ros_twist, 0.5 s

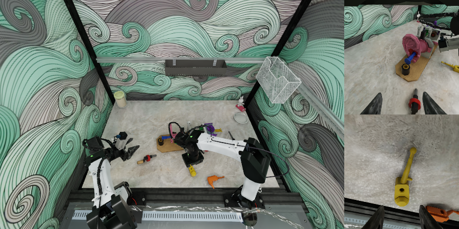R 168 -41 69, -12 -4 -99, 36 -93 -1, 48. L 230 273 195, 66 -66 -35, -71 -71 0, 59. Camera -132 66 861, 65 1 -76, 1 -100 0

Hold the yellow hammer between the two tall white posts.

right_twist: {linear: {x: -0.005, y: -0.009, z: -0.043}, angular: {x: -0.02, y: 0.00, z: -0.02}}
right_gripper: {position: 0.049}
left_twist: {linear: {x: 0.000, y: 0.000, z: 0.000}, angular: {x: 0.00, y: 0.00, z: 0.00}}
left_gripper: {position: 0.060}
